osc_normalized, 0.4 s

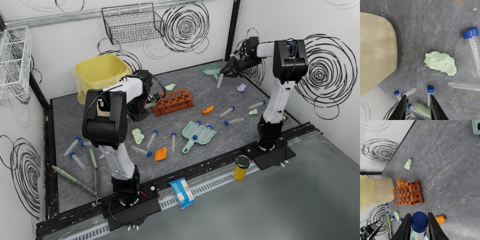R 392 -310 158, 56 56 -61, -22 -61 -76, 20. L 291 196 126, 41 17 -90, -84 -32 -44, 27. Camera -439 297 792, 66 -29 -69, -40 -92 0

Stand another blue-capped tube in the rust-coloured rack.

[0.076, 0.208, 0.077, -0.027, -0.301, 0.330, 0.85, -0.083, 0.339, -0.055, -0.011, 0.237, 0.141, 0.39]
